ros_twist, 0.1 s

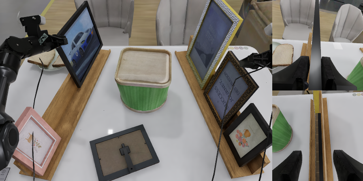R 487 -356 284, 65 23 -72, 14 -97 -18, 48. L 644 292 273, 87 -27 -41, -21 -96 18, 15. Camera 3 6 706, 67 1 -75, 0 -100 -1

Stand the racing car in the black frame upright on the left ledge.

right_twist: {linear: {x: 0.000, y: 0.000, z: 0.000}, angular: {x: 0.00, y: 0.00, z: 0.00}}
right_gripper: {position: 0.048}
left_twist: {linear: {x: 0.014, y: -0.003, z: -0.038}, angular: {x: 0.02, y: -0.10, z: 0.05}}
left_gripper: {position: 0.000}
